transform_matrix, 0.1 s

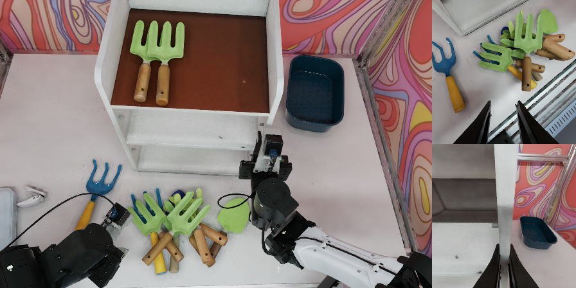R 336 -170 212, 100 -6 -5, -6 -100 -1, 12. L 125 146 109, 39 -34 -86, -62 -78 3, 41. Camera -18 -29 867, 46 -5 -89, -2 -100 5
right matrix: 0.046 -0.059 0.997 0.336 -0.009 -0.998 -0.058 -0.170 0.999 -0.006 -0.046 0.212; gripper: 0.012
left matrix: 0.681 -0.623 0.386 0.125 -0.525 -0.782 -0.336 0.146 0.511 0.027 -0.859 0.109; gripper: 0.041

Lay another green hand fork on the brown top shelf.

right gripper: 0.008
left matrix: 0.651 -0.611 0.450 0.128 -0.483 -0.791 -0.376 0.114 0.586 0.028 -0.810 0.128; gripper: 0.042
